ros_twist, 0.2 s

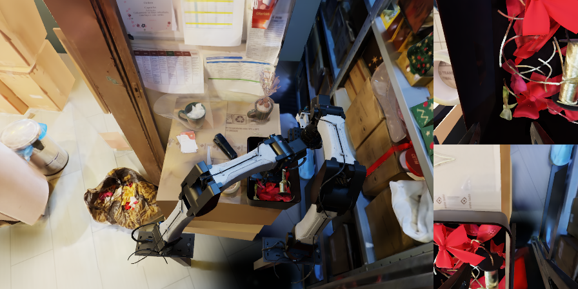R 368 -255 132, 13 13 -98, 2 -99 -12, 71. L 226 -107 133, 11 7 -99, -7 -99 -8, 51. Camera -122 42 979, 49 2 -87, 5 -100 1

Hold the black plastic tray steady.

right_twist: {linear: {x: 0.006, y: 0.004, z: -0.032}, angular: {x: 0.00, y: -0.02, z: 0.00}}
right_gripper: {position: 0.072}
left_twist: {linear: {x: -0.003, y: -0.006, z: -0.035}, angular: {x: 0.02, y: 0.00, z: 0.00}}
left_gripper: {position: 0.050}
